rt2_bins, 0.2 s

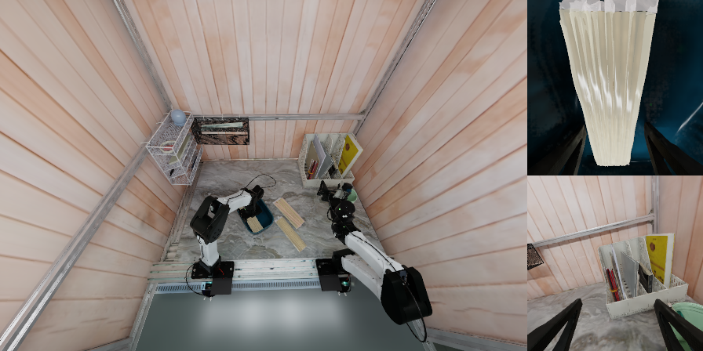R 334 -295 251, 99 -11 5, -10 -97 -22, 91. L 267 125 18, -1 0 -100, 51 -86 0, 71. Camera -108 67 886, 62 -2 -78, -3 -100 1

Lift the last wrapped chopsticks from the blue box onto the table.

0 128 128 128 128 128 128 0 128 128 128 128 129 128 136
